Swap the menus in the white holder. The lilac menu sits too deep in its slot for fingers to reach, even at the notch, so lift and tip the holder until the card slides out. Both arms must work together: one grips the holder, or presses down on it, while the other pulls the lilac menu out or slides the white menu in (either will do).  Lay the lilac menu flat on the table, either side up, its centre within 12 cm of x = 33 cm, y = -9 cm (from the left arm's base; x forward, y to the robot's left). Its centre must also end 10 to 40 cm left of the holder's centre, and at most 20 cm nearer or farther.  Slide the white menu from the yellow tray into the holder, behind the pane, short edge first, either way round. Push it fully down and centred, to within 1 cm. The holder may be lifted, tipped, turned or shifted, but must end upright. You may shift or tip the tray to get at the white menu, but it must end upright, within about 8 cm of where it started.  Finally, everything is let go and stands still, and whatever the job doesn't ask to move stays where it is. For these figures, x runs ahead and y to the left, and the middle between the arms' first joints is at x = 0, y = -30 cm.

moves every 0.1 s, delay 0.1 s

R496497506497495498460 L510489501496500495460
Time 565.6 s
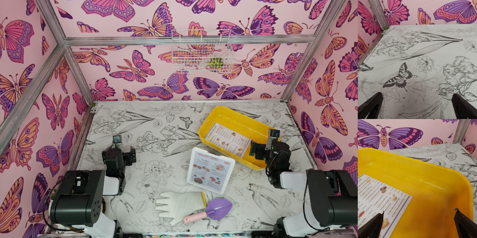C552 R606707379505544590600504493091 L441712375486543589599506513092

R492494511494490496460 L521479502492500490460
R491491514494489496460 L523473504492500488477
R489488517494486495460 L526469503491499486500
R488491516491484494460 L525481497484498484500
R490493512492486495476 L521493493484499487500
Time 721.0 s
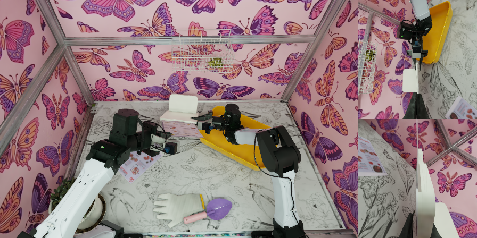C552 R519690401403512521504422562012 L498655353571551548490576435000

R501499500505500499490 L498507496496499502500
R501500500505500499490 L498507496496499502500
R501499500505500499490 L498507496496499502500
R501499500505500500490 L498507497496499502500
R501498500505500500490 L499507497496499502500
R501498501505500500490 L499506497496500502500
R501498501505500500490 L499506497497500501500
R502497502505500500490 L499506497497500501500
R502497502505500500490 L499506497497500501500
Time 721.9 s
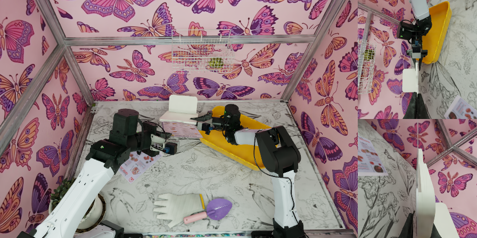C552 R519690400403512521504422562012 L498655353571552548490575435000

R502497502505500500490 L499506497497500501500
R502497502505500500490 L499506497497500501500
R502497502505500500490 L499506497497500501500
R502498502505500500490 L499506497497500501500
R501498501505500500490 L499506498497500501500
R501498501504500500490 L499506498497500501500
R501498501504499500490 L499506498497500501500
R501498501503500500490 L499506498497500501500
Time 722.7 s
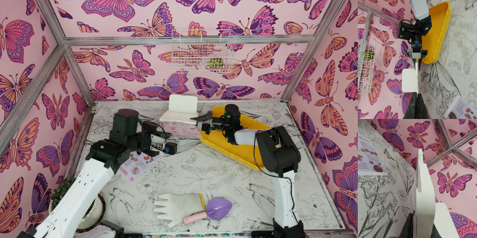C552 R519690400403512521503421561012 L498655353571552548490575435000

R500498500503499500490 L500503499498500501500
R500498500503499500490 L500500501500500500500
R501498501503500500490 L501498503502500499500
R501498501503499500490 L502496504
R501498500 L502496504503500499500
R500498500 L502495504503500499500
R500498500 L502495504503500499500
R500498500 L502495504503500499500
R500498500 L502495504503500499500
L502495504503500499500
R500498500 L502495504503500499500
R500498500 L502495504503500499500
R500498500 L502495504503500499500
R500498500 L501495503503500499500
L501495503503500499500
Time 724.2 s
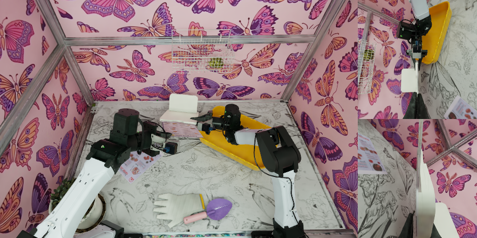C552 R519690401403512521503420560012 L498656353571552548490575434000

L500495502503500499500
R499499499 L500495502503500499500
R498499499 L500495502503500499500
R499499499 L500495502
L500495502
L500496502
L500496502
L500496502
L500496502
R499501498 L500497501
R499502498 L500497501
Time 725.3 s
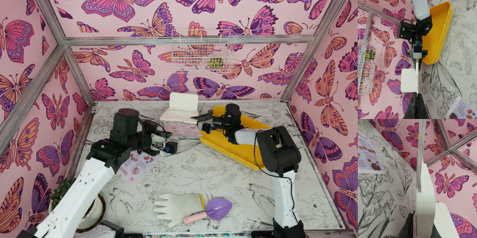C552 R520689401403511522504419558012 L499655354571551548490575435000

R499502498 L500497501
R499502498 L500497501
R499502498 L500497501
R499502498 L500497501
R500502499 L500497501
R500502499 L500498501
R499502499 L500498501
R499502498 L500497501
R499502498 L499497501
R499502498 L499497501
R499502498497500500490 L502499501
R499502498495500501490 L505502501500500501500
R499502498494500501490 L506503502
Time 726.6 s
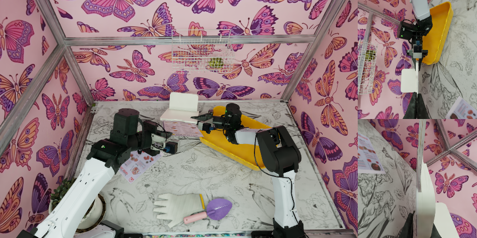C552 R520689401403511521504419558012 L499655354571551548490576435000

R499502499493500501490 L506505504
R499502500494501501490 L504507507499500500500
R499502500495501500490 L502508509499501499500
R499503501496501500490 L496510512499504497500
R499503501497502500490 L491511514498507495500
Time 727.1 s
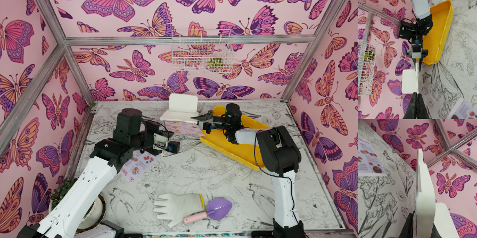C552 R520689401403511520504421561012 L500657355571551549490576436000

R499503501497502500490 L487512515498509494500
R500503502497502500490 L487512514499511493500
R500503503497503500490 L490511512500512493500
R500503503497503500490 L492511512500511493500
R500503503498503500490 L494512514500510494500
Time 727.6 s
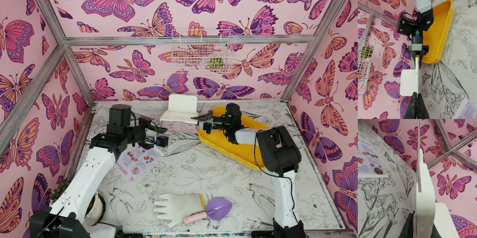C552 R520689400402510518503421562012 L494662363578546542491575435000

R500503504498503499490 L495513514500509495500
R500503504498503499490 L498515518500507496500
R500504504498503499490 L500517520499506496500
R500503504497503499490 L502518523499504497500
R500503504497503500490 L503519525499503498500
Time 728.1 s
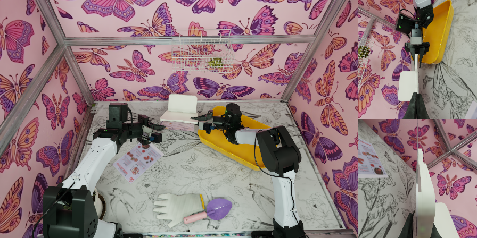C552 R520689400402510518503421562012 L492670372584541536490576436000

R500503504497503500490 L503521527
R500503504497503500490 L502522529
R500503504497503499490 L502524531
R500503504497504499490 L501524531498501500500
R500504504497504499490 L501520526
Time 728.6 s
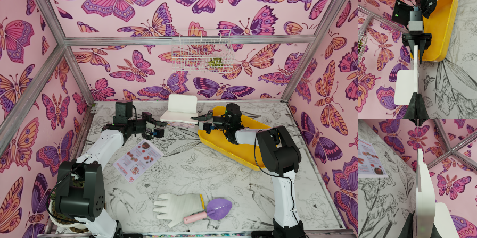C552 R520689400402510518503421562012 L494678382585540534490576436000

R500503504497504500490 L500515520
R500503504497503500490 L499509511499500500525
R500503503497503500490 L498505506499500501525
R500503503497503499490 L498503504499500501517
R500503504498504499490 L498501503
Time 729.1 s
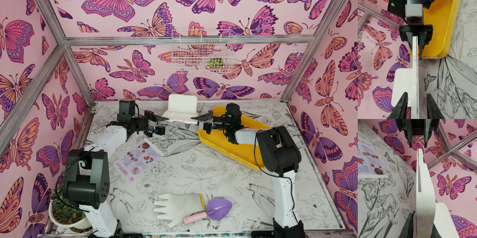C552 R520689400402510518503421562012 L494683388585540534489576436024

R500503504498504499490 L498501503
R500503504497504499490 L498501503
R500503504497504499490 L496501502
R500503504497504499490 L494500502
R500503504497504499490 L483496496497499500500
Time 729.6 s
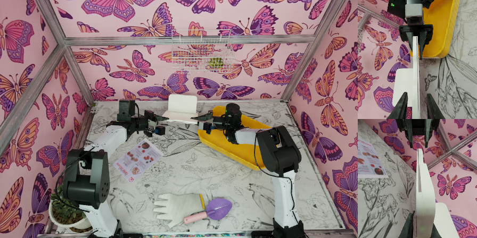C552 R520689400402510518503421562012 L494682388585540534489577437024

R500503504497504499490 L474492491497499500500
R500503504498504499490 L466484486498498499500
R500503503498503500490 L465475482501498499500
R500503502498502500490 L474473481502499499500
R501502502 L480476481502499499500
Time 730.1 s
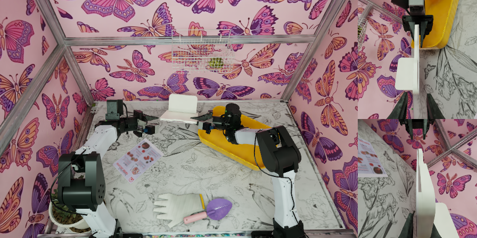C552 R519689400402511519504422562012 L482679387582541539492577437024

R500502502 L484483483501498499500
R501502502 L485487485500497498500
R501502502 L486490486499497498500
R501502502 L489491487499498498500
R500502501 L492493488
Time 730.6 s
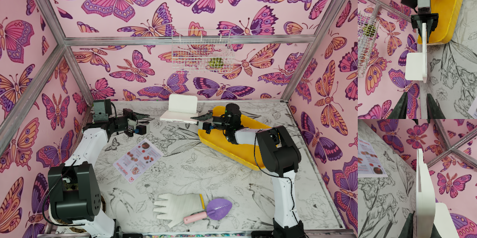C552 R519689400402511519504422563012 L475673385580539546494581441024

R501502502 L493494488498499498500
R500502501 L494495488498499498500
R501502501 L494494488498499498500
R500502501 L494493489499499498500
R500502501 L496495490
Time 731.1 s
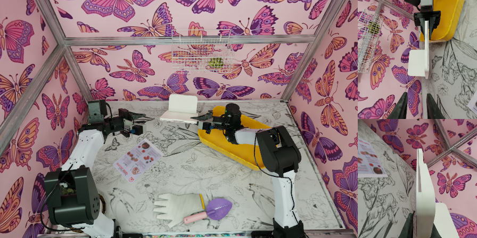C552 R519689401403511520504422563012 L471671384579538549496582443024

R501502501 L498497490
R501502501 L500499491497500498500
R500502501 L501499491497501498500
R500502501 L501499491497501499500
R500502501 L501498491497501498500
R500502501 L501498492
R500502501 L501497492
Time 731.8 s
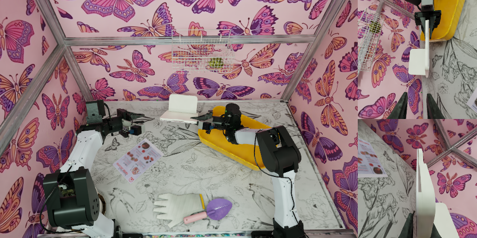C552 R519689401403511520504422563012 L470670383578538549497582443024

R500502501 L501497492
R500502501 L501498492
L501498492
L501497492
L501498492
L501497492
R499485490498501501490 L501497492
R498468481495502501490 L501497492
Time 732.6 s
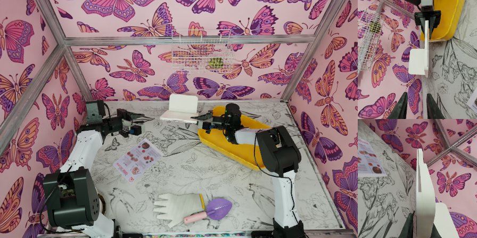C552 R520689401403511521505423563012 L470670383578538549497582443024

R498454471492502503490 L501497492
R498442467492502504490 L501497492
R500445464488504506490 L501498493
R503459461482506506490 L501499495
R505474460475507507490 L500501497
